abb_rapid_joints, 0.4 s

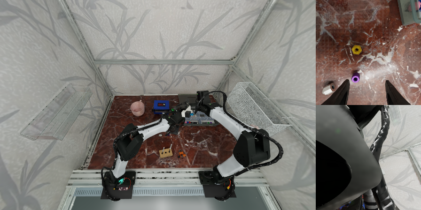R joints 13 97 77 -21 -66 -99, 361 -61 258, 9 96 -26, 52 18 84, 24. L joints -53 117 91 -45 -5 -34, 295 -51 67, 26 -19 -95, -31 -95 11, 53. Camera -45 55 798, 63 1 -77, 0 -100 -1
T_ROB_R: MoveAbsJ [13.4,96.9,76.6,-21.3,-66.4,-98.7], vmax, fine, tool0;
T_ROB_R: g_MoveTo 23.6;
T_ROB_L: MoveAbsJ [-52.5,116.9,90.7,-45.1,-5.4,-34.0], vmax, fine, tool0;
T_ROB_L: g_MoveTo 53.2;

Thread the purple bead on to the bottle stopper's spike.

T_ROB_R: MoveAbsJ [13.8,97.1,76.7,-21.9,-66.6,-98.6], vmax, fine, tool0;
T_ROB_R: g_MoveTo 0.0;
T_ROB_L: MoveAbsJ [-52.4,119.2,86.5,-45.6,-8.2,-34.4], vmax, fine, tool0;
T_ROB_L: g_MoveTo 53.7;
